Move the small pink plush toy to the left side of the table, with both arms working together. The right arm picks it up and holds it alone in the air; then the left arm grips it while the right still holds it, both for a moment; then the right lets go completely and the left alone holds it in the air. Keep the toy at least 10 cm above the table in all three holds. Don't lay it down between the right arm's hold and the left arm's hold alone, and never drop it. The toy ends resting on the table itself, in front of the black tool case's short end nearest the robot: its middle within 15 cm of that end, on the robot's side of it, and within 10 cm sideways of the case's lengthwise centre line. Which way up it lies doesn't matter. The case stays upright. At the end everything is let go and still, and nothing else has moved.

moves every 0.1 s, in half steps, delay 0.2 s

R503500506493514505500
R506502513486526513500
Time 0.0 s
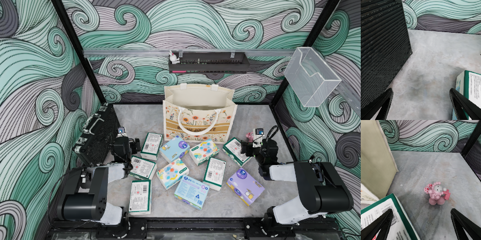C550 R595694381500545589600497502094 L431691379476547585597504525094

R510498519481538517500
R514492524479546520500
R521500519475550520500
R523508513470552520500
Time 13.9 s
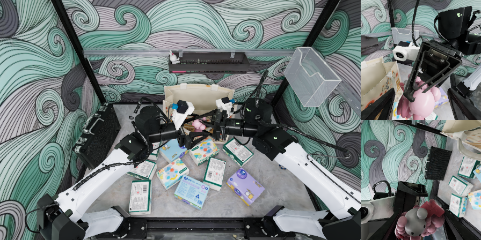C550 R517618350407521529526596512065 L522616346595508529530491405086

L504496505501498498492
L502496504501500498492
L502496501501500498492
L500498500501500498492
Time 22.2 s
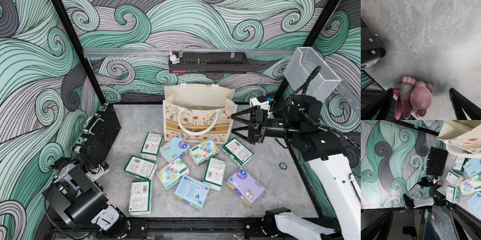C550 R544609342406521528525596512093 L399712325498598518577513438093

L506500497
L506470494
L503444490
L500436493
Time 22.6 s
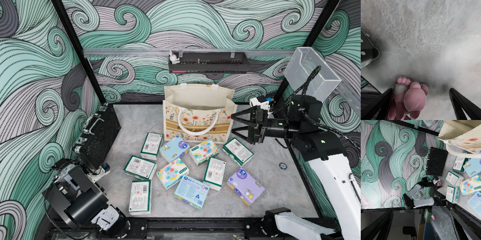C550 R544609342406521528525596512093 L401712323500599516577510437093

L494430499
L499440497
L502446497
L501452498
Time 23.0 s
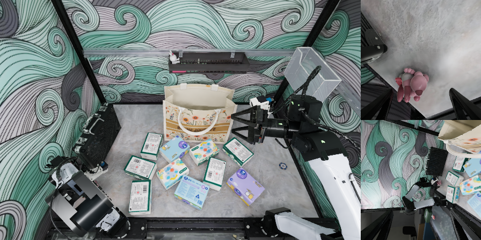C550 R544609342406521528525596512093 L401704322500599516577510437093

L500456500
L499462502
L496464502
L494466503
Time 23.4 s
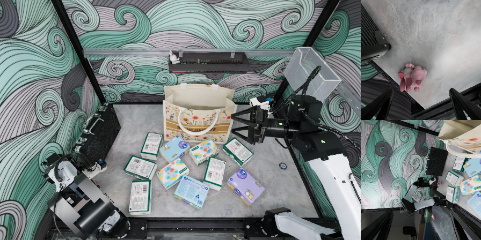C550 R544609342406521528525596512093 L402699321501599515577508436093

L494466503
L493466505505498503500
L494470506505498503500
L494476506505498503500
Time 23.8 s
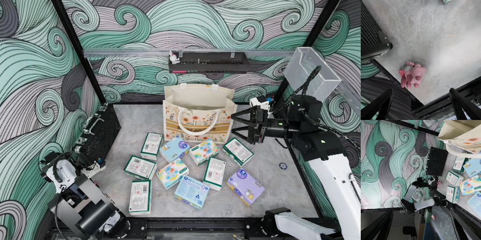C550 R544609342406521528525596512093 L402696321502599514577508436093

L494482506505498503500
L492484507505498503500
L491484508505498503500
L491484508505498503500
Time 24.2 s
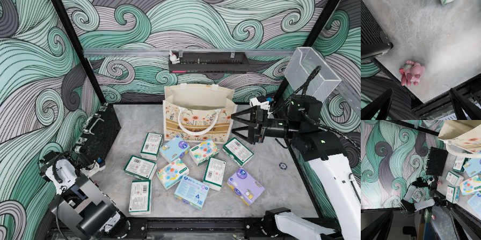C550 R544609342406521528525596512093 L402694321502599514577507436093

L494490506
L499496502
hold
hold
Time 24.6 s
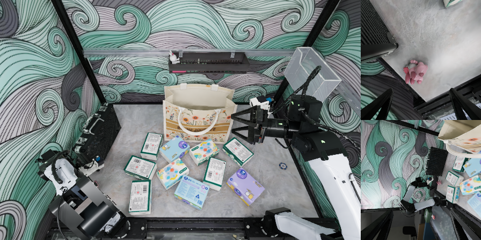C550 R544609342406521528525596512093 L401692322501599516577510437093

hold
hold
hold
hold
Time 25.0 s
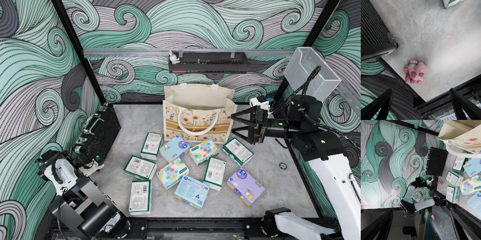C550 R544609342406521528525596512093 L401692322501599517577510437093

hold
hold
hold
hold
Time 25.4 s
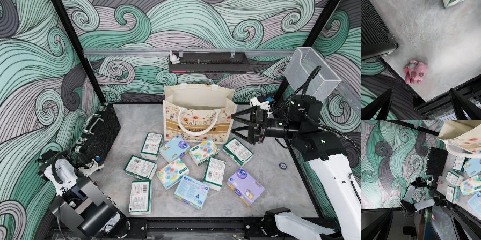C550 R544609342406521528525596512093 L401692322501599517577510437093

hold
hold
hold
hold
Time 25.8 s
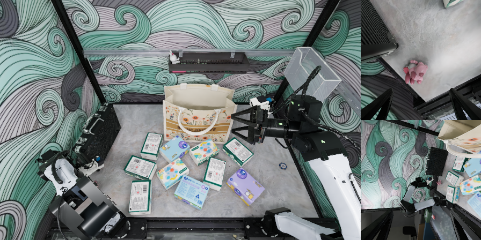C550 R544609342406521528525596512093 L401692322501599517577510437093

done
